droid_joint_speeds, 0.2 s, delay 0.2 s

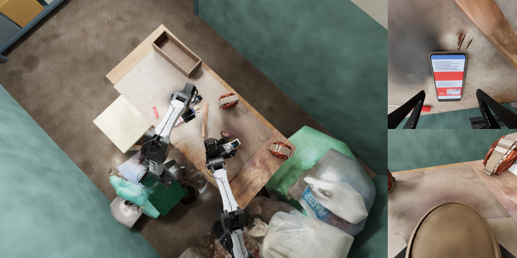R joints 59 155 133 -44 56 61, 415 118 38, 83 -22 -52, -25 -97 0, 70. L joints 21 115 90 -67 -1 32, 347 444 63, -3 0 -100, -20 -98 0, 94. Camera 234 259 1039, 8 8 -99, 70 -72 0

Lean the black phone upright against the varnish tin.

[0.00, -0.07, -0.15, 0.12, -0.02, -0.05, 0.00, 0.01, 0.08, -0.19, 0.33, 0.02, 0.04, 0.00]
